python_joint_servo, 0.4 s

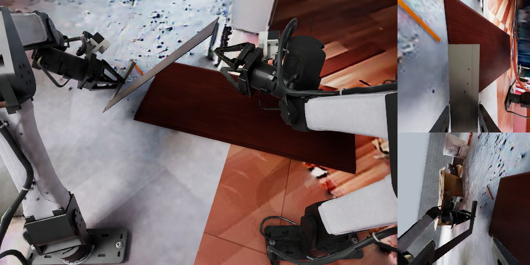R joints 11 83 32 40 -39 67, 361 -67 192, 62 77 -15, 13 -28 -95, 65. L joints 14 125 92 -67 54 31, 403 210 79, 10 -80 -59, -27 -59 76, 33. Camera -106 2 617, 54 -2 -84, -2 -100 1
right.servo_j([0.199, 1.454, 0.563, 0.690, -0.678, 1.174])
right.gripper.move(0.065)
left.servo_j([0.239, 2.179, 1.604, -1.163, 0.944, 0.549])
left.gripper.move(0.033)

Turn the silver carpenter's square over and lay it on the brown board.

right.servo_j([0.286, 1.484, 0.488, 0.827, -0.697, 1.360])
right.gripper.move(0.064)
left.servo_j([0.170, 1.918, 1.325, -0.837, 1.238, 0.097])
left.gripper.move(0.000)
